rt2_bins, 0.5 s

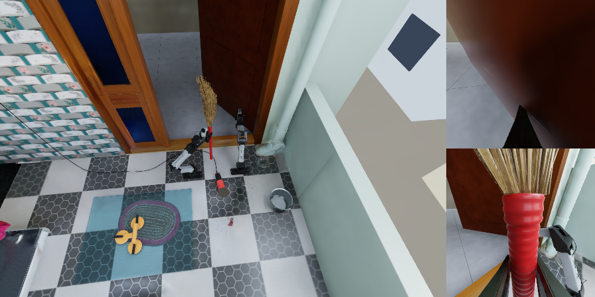R -179 -44 478, -70 72 3, 72 69 11, 37. L -629 320 234, -97 15 -18, 15 99 2, 0. Camera 1100 -102 2051, -57 8 -82, 11 99 3

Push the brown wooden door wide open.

0 95 119 143 132 146 156 255 121 142 128 128 128 107 255
